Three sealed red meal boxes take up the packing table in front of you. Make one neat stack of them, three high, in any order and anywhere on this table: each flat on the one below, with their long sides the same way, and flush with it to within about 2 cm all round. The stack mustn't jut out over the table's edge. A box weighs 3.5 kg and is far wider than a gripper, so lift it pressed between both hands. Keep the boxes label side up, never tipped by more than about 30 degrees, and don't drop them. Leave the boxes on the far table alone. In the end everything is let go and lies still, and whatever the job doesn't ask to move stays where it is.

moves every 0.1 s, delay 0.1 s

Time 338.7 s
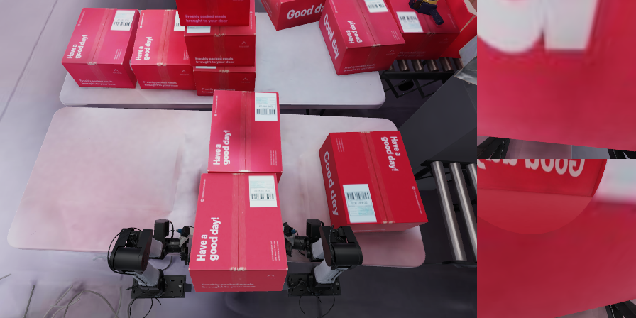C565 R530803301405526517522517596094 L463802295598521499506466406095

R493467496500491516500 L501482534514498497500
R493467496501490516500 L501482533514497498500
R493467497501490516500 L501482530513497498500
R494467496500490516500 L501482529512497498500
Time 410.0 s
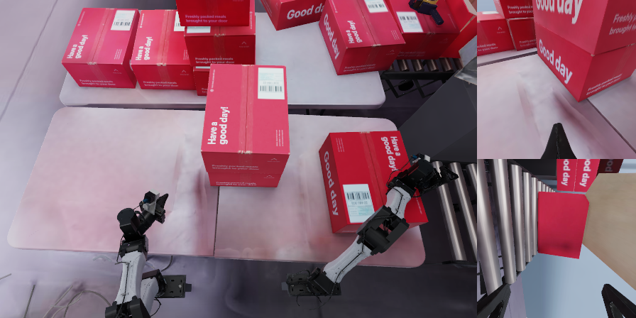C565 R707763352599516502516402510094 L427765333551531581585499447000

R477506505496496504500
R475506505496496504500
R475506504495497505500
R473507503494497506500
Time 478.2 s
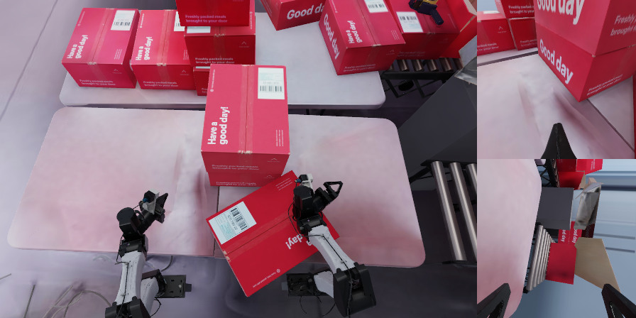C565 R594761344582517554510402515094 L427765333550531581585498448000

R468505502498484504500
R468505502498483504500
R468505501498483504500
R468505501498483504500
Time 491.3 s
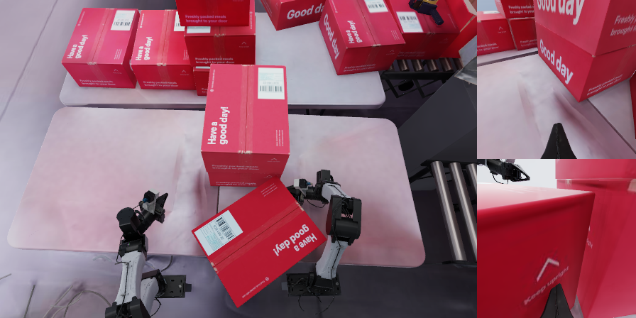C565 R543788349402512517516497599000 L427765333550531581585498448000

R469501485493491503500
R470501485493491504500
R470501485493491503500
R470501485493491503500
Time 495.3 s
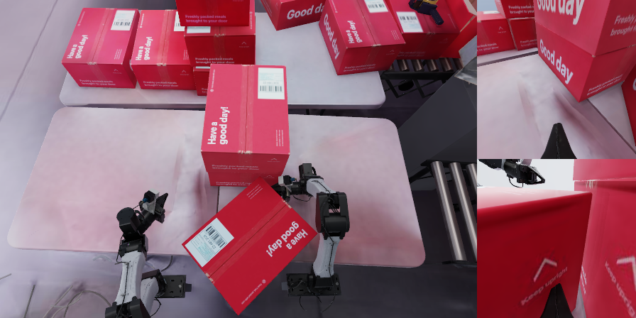C565 R528787349400510500500499600000 L427765333550531581585498448000

R479500482495493502500
R479500482495493502500
R479500482495493502500
R486500485496495501500 L498506490499505502500
R493499488498498500500 L495512479497511503500
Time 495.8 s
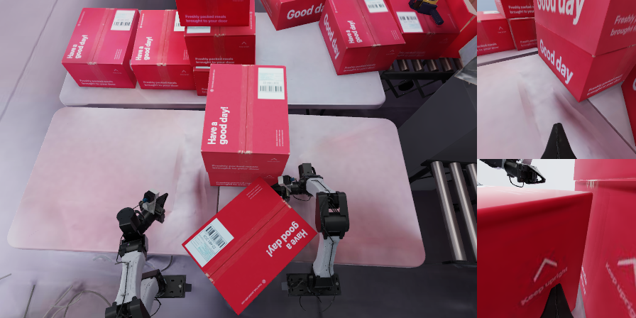C565 R528787349401510500500498600000 L427765333550531581585499447000

R500499491499500499500 L497516470496516501500
R506498493500502498500 L503518464495519499500
R512498495500504497500 L514515464496522496500
R517497498500506496500 L520513464497523493500
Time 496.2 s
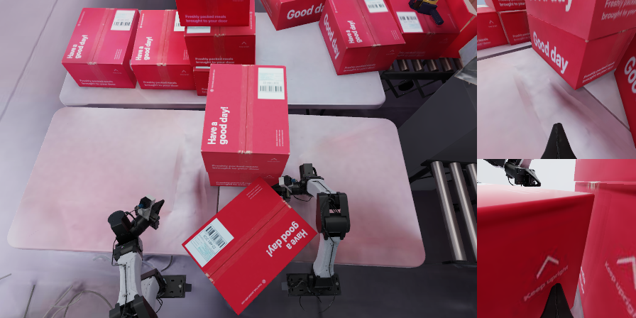C565 R529787349401510502501496600000 L423769327557535575580499440000

R527496495499508492500 L523512467497521491500
R537494494499511488500 L524511470497519490500
R538495494499511487500 L522507475498516491500
R539497487498511485500 L520505478499514491500
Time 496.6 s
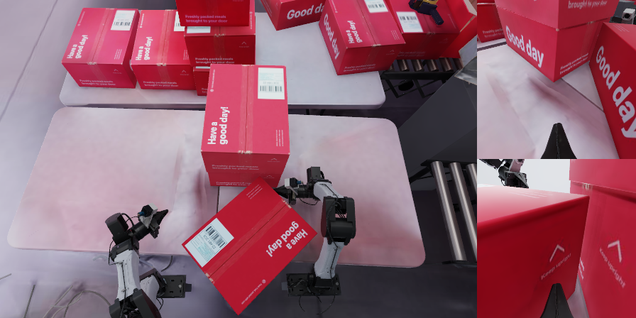C565 R536785347401514509509498600000 L427773319571534562567494426000

R537500481496510484500 L520503479499513490500
R535503477495509484500 L519503481499512490500
R535502474494509483500 L520502482498512490500
R536503471494508483500 L521501482498512490500
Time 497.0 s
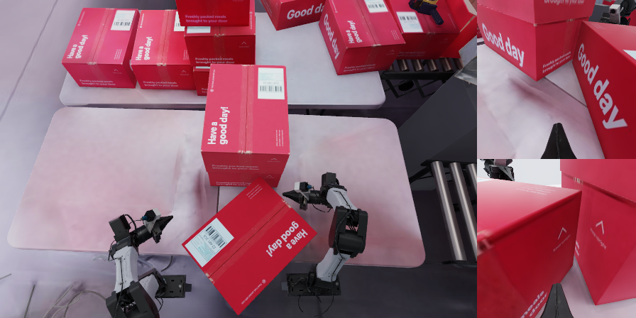C565 R547783342405526520520499598000 L432776315579531553558489419000

R535504468493508483500 L521500482498512490500
R536504467493508483500 L522500482498512489500
R536504465492508483500 L522500482497512489500
R534503465492507483500 L521499482497511489500
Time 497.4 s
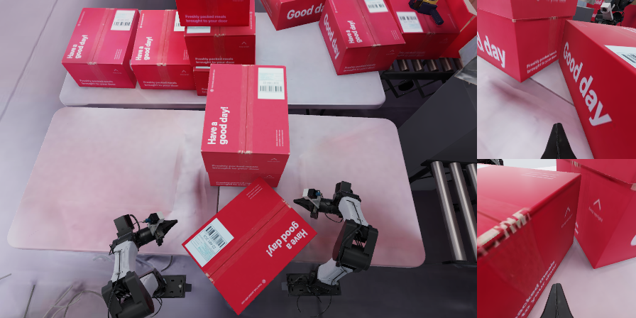C565 R557781334412539528530501595000 L436779312586528543548486413000

R533502463492507483500 L521498482497511489500
R532502461491507483500 L522498482497511489500
R530502460490507484500 L521497482497510489500
R529501459490507484500 L521497482496510488500
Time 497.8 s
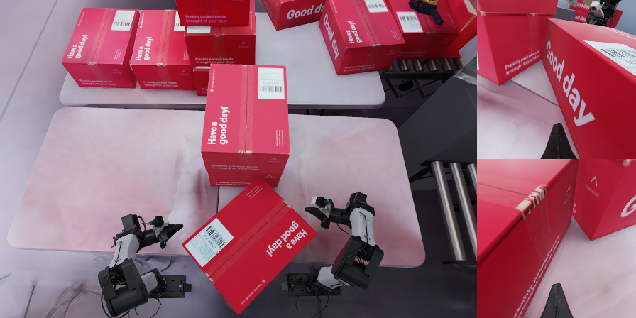C565 R567780325422552534540500592000 L442782308592524532536483408000

R529500458489507483500 L521496482496509488500
R526500460490506484500 L519496484495508489500
R520499455489505485500 L517493484496507491500
R514500452487505486500 L514493485495505492500
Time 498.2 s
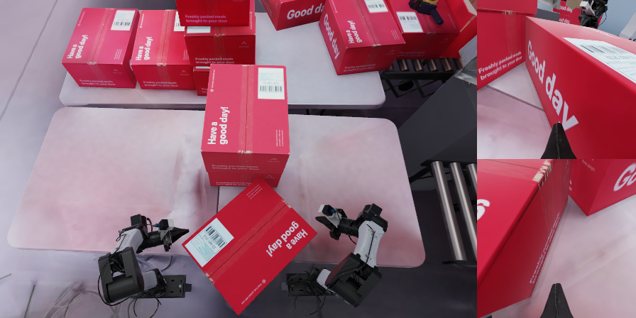C565 R576777316434565539549498587000 L447783304596520521524482405000

R509500452487505488500 L512492486494504492500
R498504460488502492500 L508492489493501493500
R489509468490499497500 L505493491492500493500
R489510477491498499500 L504493493492499493500
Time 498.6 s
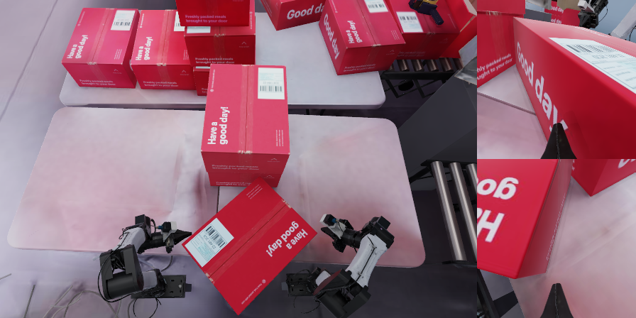C565 R578776305444574538554498584000 L450783302597519516519483403000

R489509481493498500500 L504493493492499493500
R490508484495498500500 L503493493492499493500
R489508484495498500500 L503494493492499493500
R492506487496498500500 L503494494492498493500
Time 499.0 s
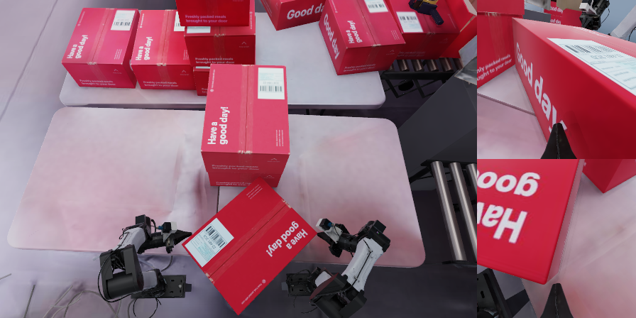C565 R574777301442574534553502585000 L450783302597518515518484403000

R493505489496498499500 L503493495492498493500
R493506489496498500500 L503493495492498494500
R492507488496498500500 L503493494492498494500
R492507488496499500500 L503494494492499494500
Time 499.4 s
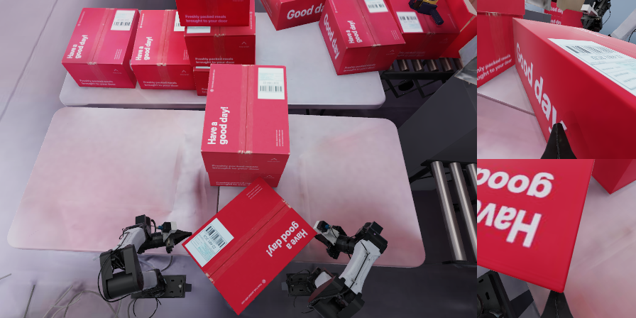C565 R572778299441574533552503586000 L450783302597518516519483403000

R492506488497499500500 L503495493492499494500
R494505490497499500500 L503495493492499494500
R496504492497499500500 L503495493492499494500
R498503494497499500500 L503495493492499494500
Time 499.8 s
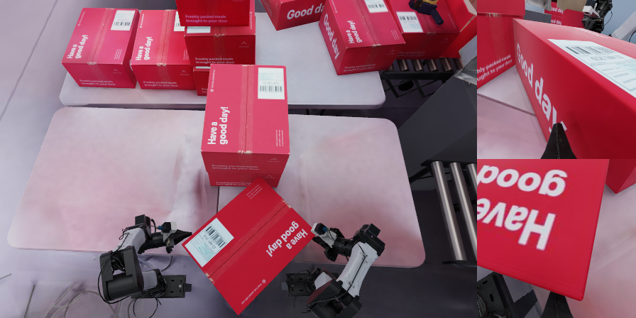C565 R570779297441574532551503586000 L450783302597518516519484403000

R498503495497499500500 L503495493492499494500
R498503495497499500500 L503495493492499493500
R499503495497499500500 L503495493491499493500
R499503495497500500500 L503495494492499494500
R499503495497500500500 L502495495493499495500
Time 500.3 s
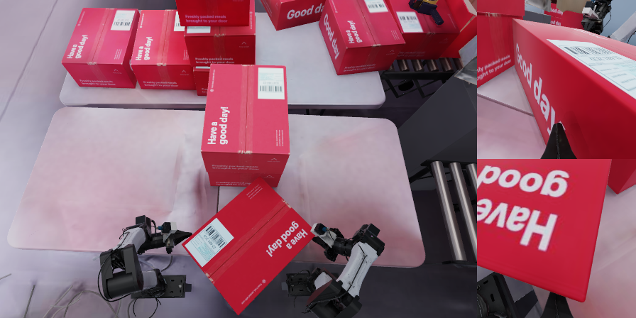C565 R570779297441574532551503586000 L450783301597517516519482403000

R499503495497500500500 L502495495493499495500
R499503495497500500500 L502495495493499495500
R499503495497500500500 L502495496493499495500
R499503495497500500500 L502495496493499495500
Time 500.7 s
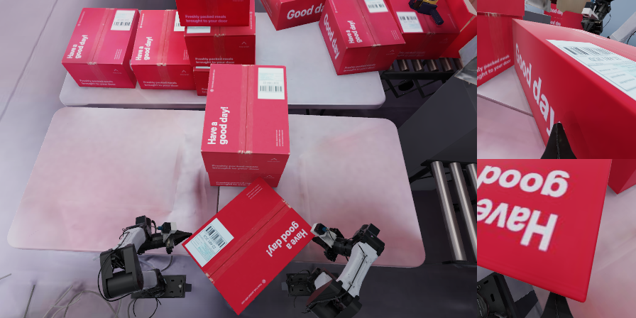C565 R569779297440574532551504586000 L450783301597517516519482403000

R500503496 L502495496493499495500
R501502497 L502495496493499495500
R501502499 L502495496493499496500
L502495496493499496500
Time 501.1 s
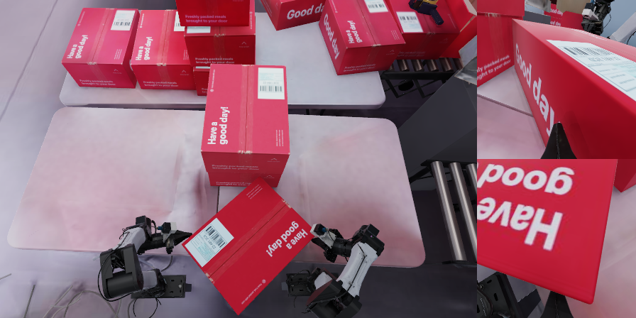C565 R569779296440574530550505586000 L450783301597517516519482403000

L502495496493499496500
L502495496494499496500
L502496496495499496500
L502496496495499496500
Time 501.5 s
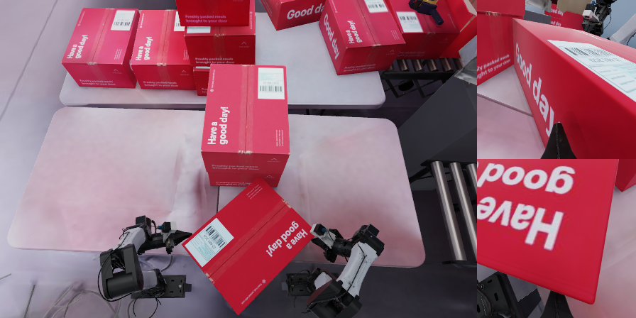C565 R569779296440574530550506586000 L450783301597517516519480404000

L502496496495499496500
L502496496495499496500
L502496496495499496500
L502496496495499496500
L502496496495499496500
L502496496495499496500
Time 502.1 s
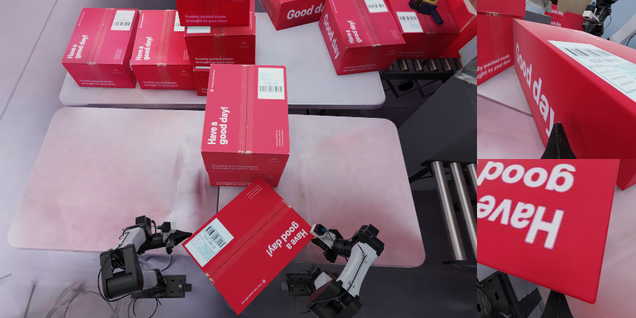C565 R569780296440574530550506586000 L450782301597516516519480404000

L502497496496500497500
L501497497497500498500
L501498498
L500499499
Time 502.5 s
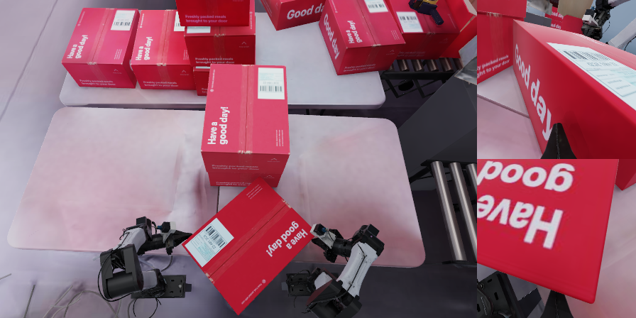C565 R569780296440575530551506586000 L450782301598514516519477405000

hold
hold
hold
hold
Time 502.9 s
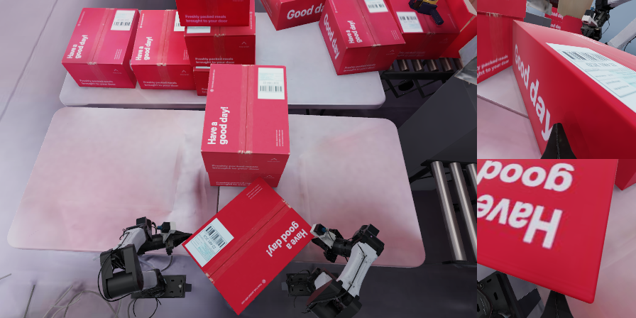C565 R569780296441575530551506586000 L451782300598514516519477405000

hold
hold
hold
hold
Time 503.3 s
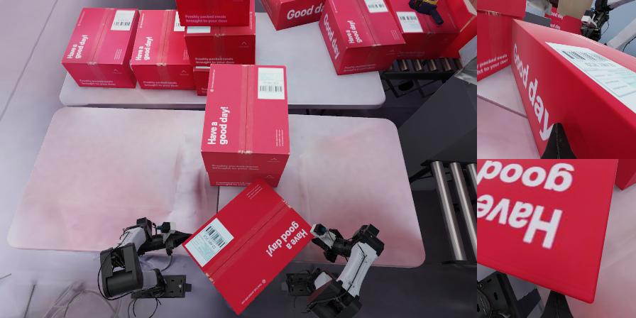C565 R569780296441575530551506586000 L451782300598514515518475405000

hold
hold
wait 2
R498499502500497500500 L503500498499501500500
R496499504501494500500 L505500495498502499500
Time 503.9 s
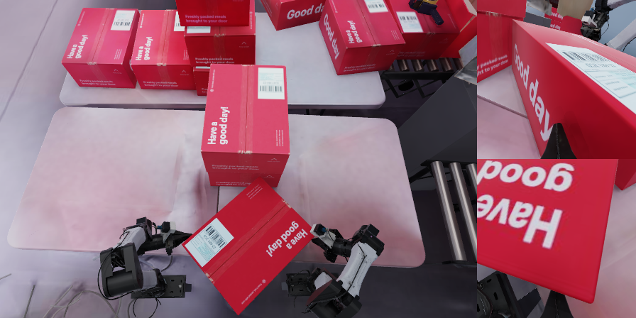C565 R569780296440575530550506586000 L451782300598514515518475405000

R495499507501492500500 L506500494498503500500
R497498510502492500500 L506500492499503500500
R497495512505495501500 L505501492498502500500
R498494514507498502500 L504502491497502501500
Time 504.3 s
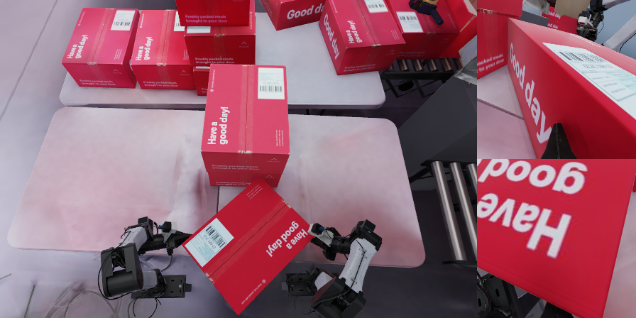C565 R568781296438575523543508590000 L452782299598514513516474405000

R498492516509500503500 L504503490497502501500
R498491518510500503500 L504504489496502501500
R498490520512501504500 L504505488495503502500
R498489522513501504500 L505505487494503502500
R498487524514502505500 L505506485493504502500
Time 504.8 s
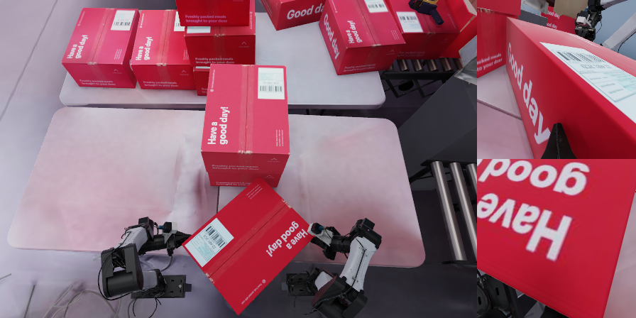C565 R567781296438576522542508590000 L452782299598514512515473405000

R498486526516502505500 L505507484493504503500
R498486528516503507500 L505506482492505503500
R497486530516504509500 L505506480491505504500
R497485532516505510500 L506506478490506505500
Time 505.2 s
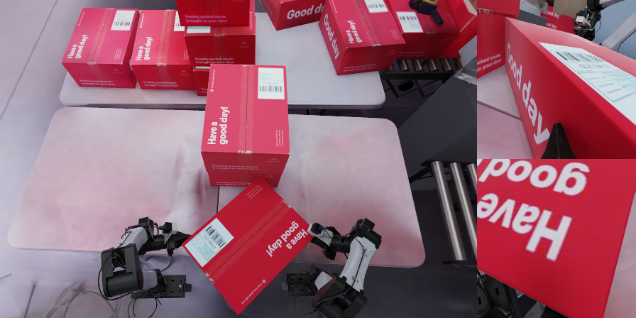C565 R567781296438575522542508590000 L452781299598514512515474405000

R497485533517505512500 L506506477489506506500
R496484535518506513500 L506506475488506506500
R496483536519507514500 L506506473487506506500
R496482537520508514500 L506506472486506505500
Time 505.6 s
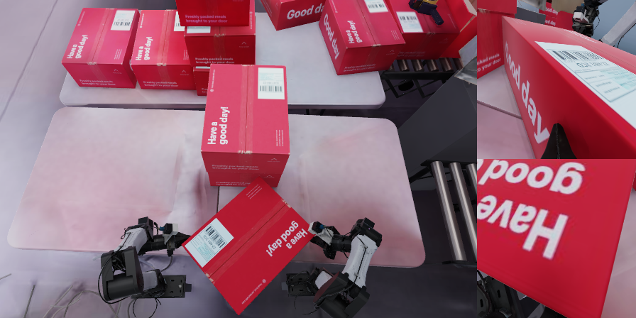C565 R567781297436574521543512590000 L452781298598517511514477404000

R496482537520508514500 L506505471485506505500
R497481537520508515500 L506505470484507506500
R497481537519509515500 L506505470485507506500
R497481535518509516500 L506504470486507506500
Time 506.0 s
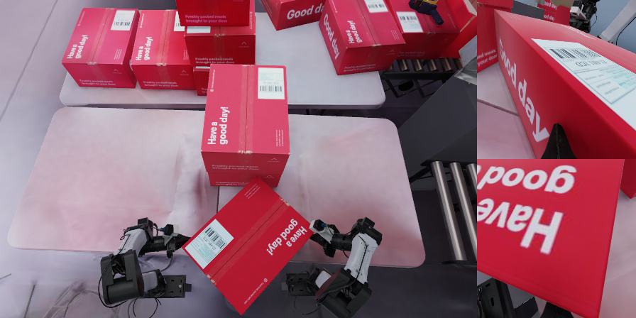C565 R567781300433570525544511589000 L452781296598520509514475404000

R496481533518509515500 L506504471486508505500
R496481532517509516500 L506503471486508505500
R496482531516509516500 L506503471486508505500
R497482531515509517500 L506502470486508505500
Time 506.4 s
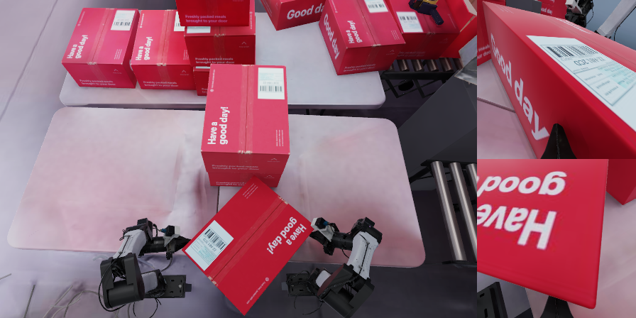C565 R567781302429564529547512587000 L452781294597524506512474404000

R497482530515510517500 L506502469486509506500
R497482529515510516500 L507501469486509506500
R497482528515509516500 L507501469486509505500
R497482528514509516500 L507501468486509505500
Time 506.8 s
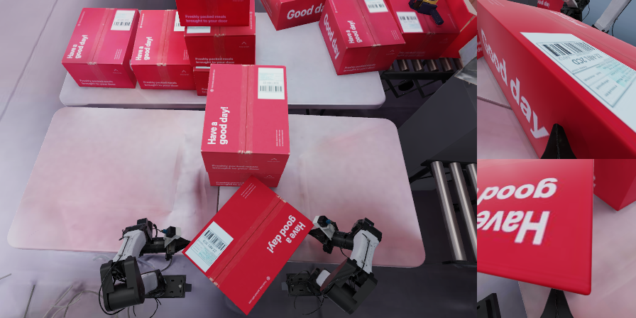C565 R567781305426558533549515586000 L452781293596528503510475404000

R497483528514508516500 L507500468485509504500
R497483527514508515500 L507500468486510505500
R497483527513508515500 L507499468487510505500
R497483526513508515500 L507499468487510505500
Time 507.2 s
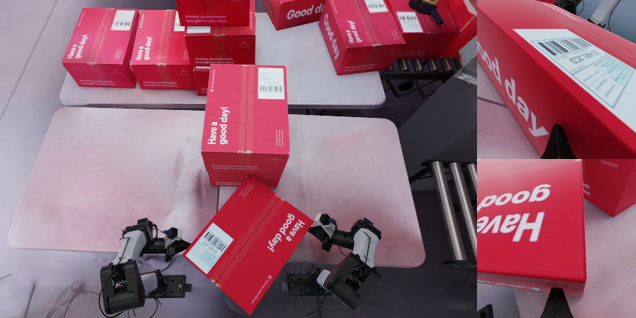C565 R566781308422551537551517584000 L453780291595532498508473404000

R496484525512508515500 L507498468487510504500
R496484524512507515500 L507498469487510504500
R496484523512506514500 L507498470488510503500
R495485523511505514500 L507497470488509503500
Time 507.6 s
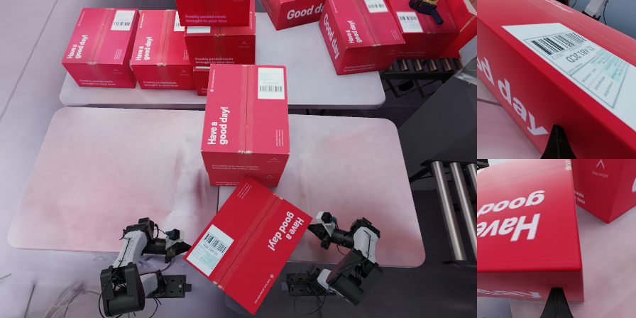C565 R566781310420544541553519583000 L454780288593536493503472404000

R495485522511504513500 L507497471488509503500
R494485520510504513500 L506497471489509503500
R494486519509504512500 L506496472489509502500
R494486518509503512500 L506496473489508502500
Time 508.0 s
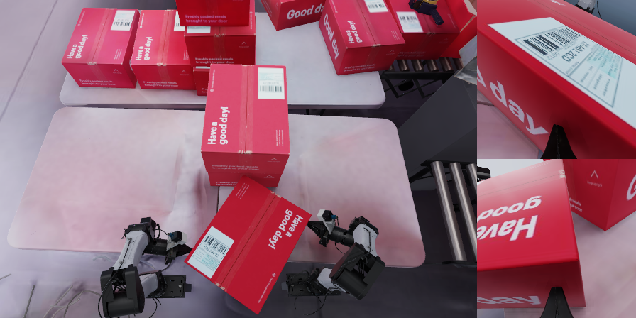C565 R566781313418538543553519583000 L454780286591539487499472404000

R494486517508503512500 L506495473489508502500
R494487517508503512500 L506495473490508502500
R493487516508502511500 L506495474490508502500
R493487516508502511500 L506495474490508501500
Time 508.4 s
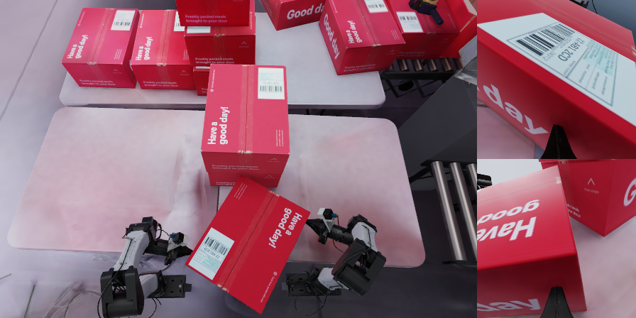C565 R565781316417533545552520583000 L455780284590541483495472404000

R493487515507501511500 L506495475490507501500
R493488514506501510500 L506494475490507500500
R493488514506501510500 L506494476491507500500
R493488514506500509500 L506494476491507500500
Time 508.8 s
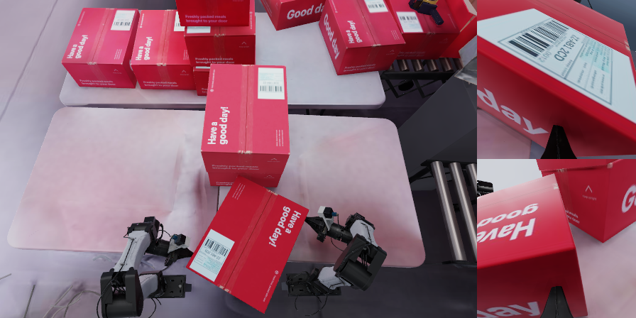C565 R564781318415528546552520583000 L456780283588543478490471405000

R492488513506500509500 L506494477491507500500
R492489513505500509500 L506493477492507500500
R492489512505499509500 L506493478492506500500
R492489512505499509500 L506493479493506499500
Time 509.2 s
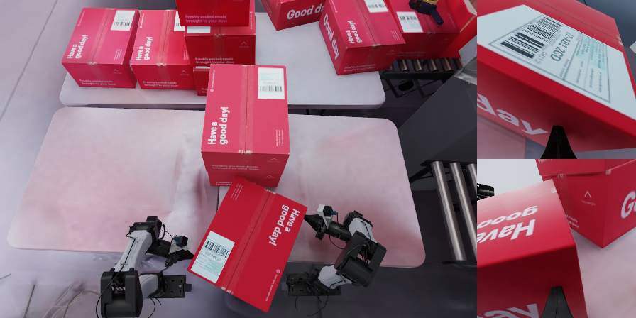C565 R563781320414524546550520584000 L457780281586544473486470406000

R492489512504499508500 L506493480493506499500
R492489511505498507500 L506493481493506499500
R492490511505498507500 L506492482493506499500
R491490511504498507500 L507492482494506498500
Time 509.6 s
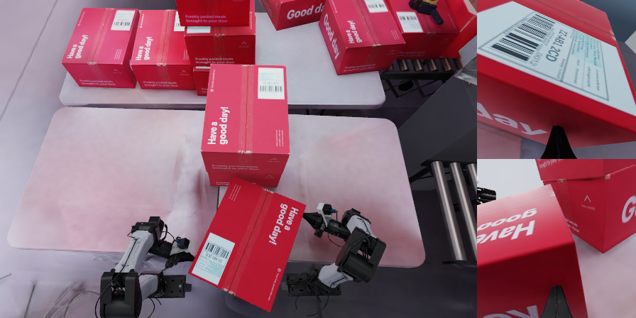C565 R562781322413520545548520585000 L457780279584545469481470406000

R491490510505498506500 L506492483494505498500
R491491510505498506500 L506492484494505498500
R491491510504498507500 L506492485495505498500
R492491508503499507500 L506492486495503498500
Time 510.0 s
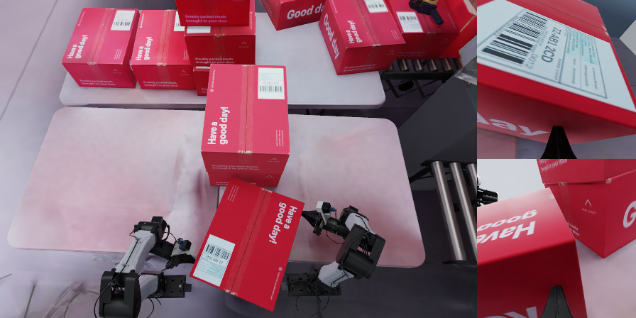C565 R561780324412517544547519586000 L458780277582545464477470408000

R494491506503499506500 L505492488495502497500
R495491505502499505500 L504492490495500497500
R495491504502499504500 L504492491495500497500
R495491504502499504500 L504492491495500497500
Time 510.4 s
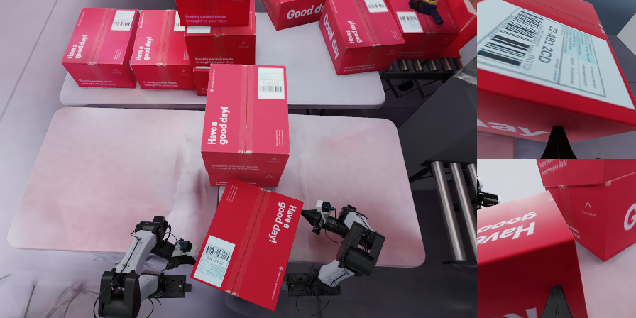C565 R561780325411515544546520587000 L459780276581546463475470408000

R495491504502499504500 L504492491495500497500
R495491504503499504500 L504492491495500497500
R495491504502499504500 L504492491495500497500
R493492504502498504500 L504492490495501498500
R491492504501497504500 L503493490495501498500
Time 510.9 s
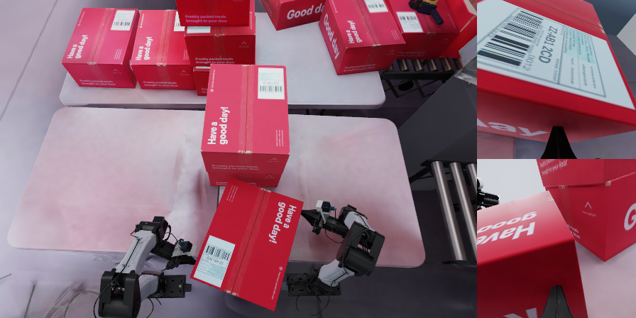C565 R561780325411515543546520587000 L459780276581546463475470408000

R489493504500496503500 L502493490496502499500
R487493503500495503500 L502494490496502500500
R486494501499494503500 L501494490497502500500
R485494500498494503500 L501495490497502501500
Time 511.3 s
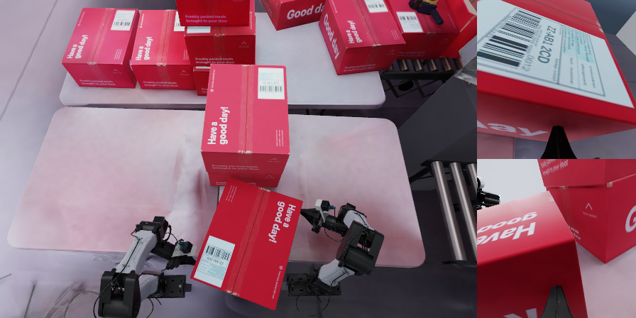C565 R560780326410515542544519588000 L459780276580546462474470408000

R484495498497494504500 L500496490497502501500
R483495496496493504500 L499496491498502502500
R482496496495493504500 L499497491498503502500
R481496494494492504500 L498497491498503503500
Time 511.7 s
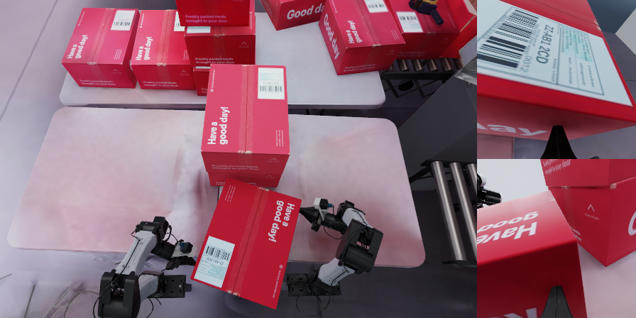C565 R559780327409515539542518589000 L459779275579547461473470409000

R481496493494492504500 L498498491499503503500
R480497493493492504500 L498498491499503503500
R480497493493492503500 L498499490499504503500
R480497493494492503500 L498499490499504503500
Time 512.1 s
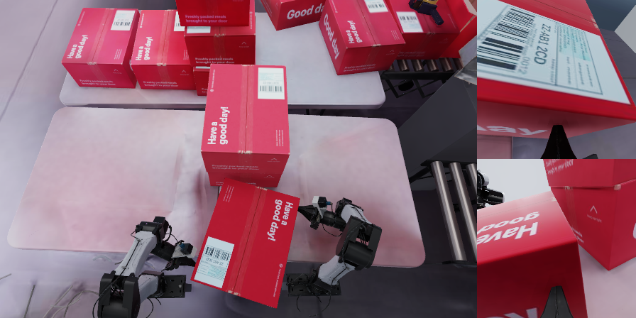C565 R558780328408514537539518591000 L459779274578548460472470409000

R479497494494492503500 L499499490499504503500
R479497494493492504500 L499499490499505503500
R479497494493492503500 L498499490499505503500
R479497494493492504500 L498499490499504503500
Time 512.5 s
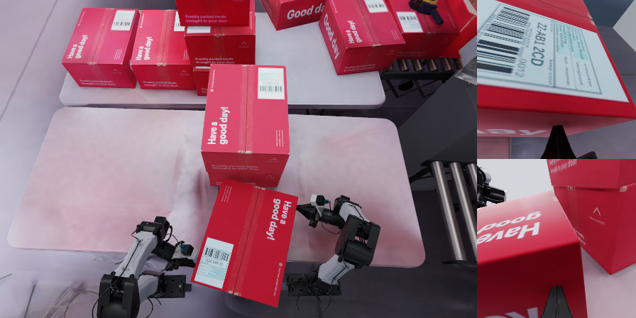C565 R556780330407514534536517592000 L459779273576549458470470410000

R479497494493492503500 L498499490499504503500
R479497494493492503500 L498499490499504503500
R480497494493492503500 L498499490499505503500
R480497495493492503500 L498499490499504503500
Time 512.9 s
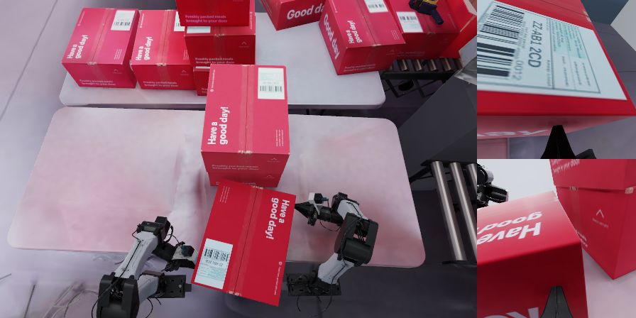C565 R554780331406514530533517593000 L458779272574550456468469410000

R480497495493492503500 L498499490500505503500
R480497494494492503500 L498500490500504502500
R480497494494493503500 L498500490500504502500
R480497494495493503500 L498500490500504502500
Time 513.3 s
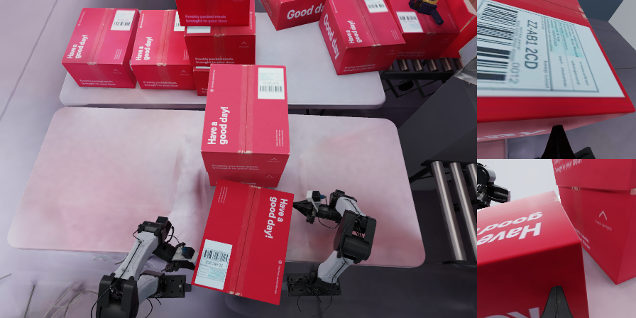C565 R552780332405514527529518594000 L458779271573551454466469411000

R479497495495492503500 L498500490500505503500
R479497495495492503500 L498500490500505503500
R479497495495492503500 L498500490500505503500
R480497494495493502500 L498500491500504502500
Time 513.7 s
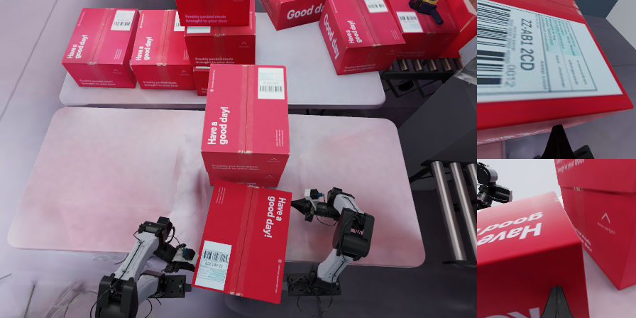C565 R551780333404514524527518595000 L458779270571552452463469412000

R479497495495492502500 L498500491501504503500
R479497495495492502500 L498500491501505502500
R479497496495492502500 L498500491501505502500
R480497495495493503500 L498500492500504502500
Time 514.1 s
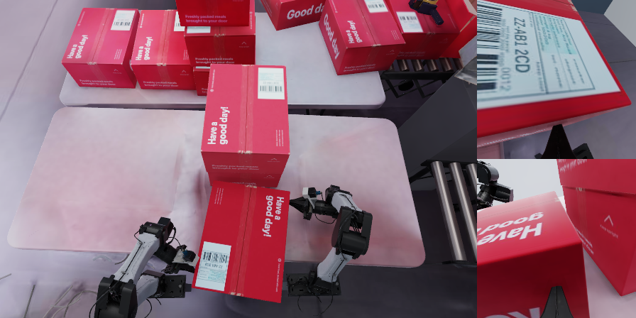C565 R549780334403514521524518596000 L458779269569553451461470413000

R480497495495493503500 L498500492501504502500
R479497495495493503500 L498500492501504502500
R479497496496493502500 L498499492501505502500
R479496496496492502500 L498499492501505502500
